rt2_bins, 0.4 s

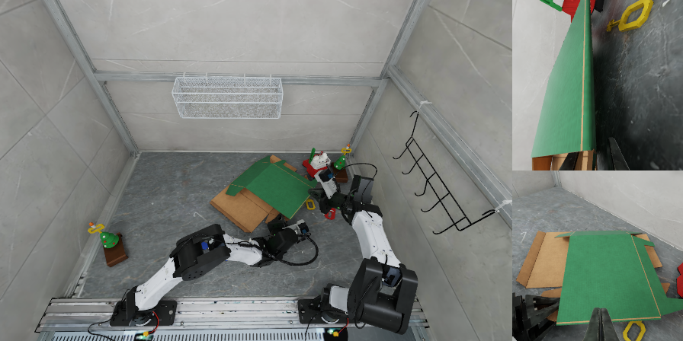R 348 -265 200, 64 64 -43, 71 -70 0, 0. L 327 -172 41, 92 -24 -32, -39 -36 -85, 24. Camera -124 -42 876, 65 -2 -76, -1 -100 2

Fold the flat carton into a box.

0 128 128 128 128 128 128 255 131 126 134 117 124 133 255
